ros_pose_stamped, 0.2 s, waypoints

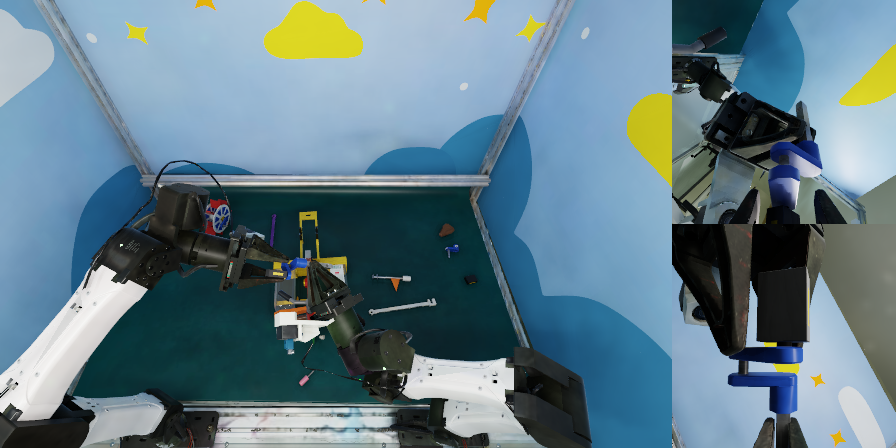R 206 -26 364, 77 46 44, -22 -45 87, 7. L 196 34 380, -10 -95 -30, 53 -31 79, 34. Camera -99 -61 871, 63 -1 -78, -1 -100 0
right_pose: {position: {x: 0.2056, y: -0.0262, z: 0.3640}, orientation: {x: 0.324, y: 0.420, z: 0.787, w: 0.315}}
right_gripper: {position: 0.0075}
left_pose: {position: {x: 0.1961, y: 0.0341, z: 0.3797}, orientation: {x: 0.782, y: 0.198, z: -0.202, w: 0.555}}
left_gripper: {position: 0.0336}

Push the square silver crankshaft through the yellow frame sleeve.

right_pose: {position: {x: 0.2059, y: -0.0255, z: 0.3623}, orientation: {x: 0.321, y: 0.422, z: 0.787, w: 0.314}}
right_gripper: {position: 0.0000}
left_pose: {position: {x: 0.1978, y: 0.0322, z: 0.3771}, orientation: {x: 0.782, y: 0.200, z: -0.197, w: 0.556}}
left_gripper: {position: 0.0329}
